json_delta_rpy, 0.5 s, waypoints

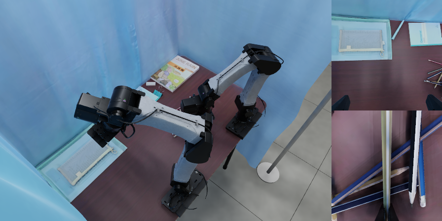R 136 -64 18, 6 -4 -100, -53 -84 0, 6. L 250 322 336, 51 -12 -85, 0 -99 14, 95. Camera -185 528 1005, 41 -44 -80, -75 -66 -1

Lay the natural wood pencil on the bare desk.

{"right": {"position": {"x": 0.1, "y": 2.0, "z": 45.3}, "rotation": {"roll": 0.0, "pitch": 0.0, "yaw": 0.2}, "grip": 0.00}, "left": {"position": {"x": 0.0, "y": 0.1, "z": -0.1}, "rotation": {"roll": 0.1, "pitch": 0.0, "yaw": 0.1}}}
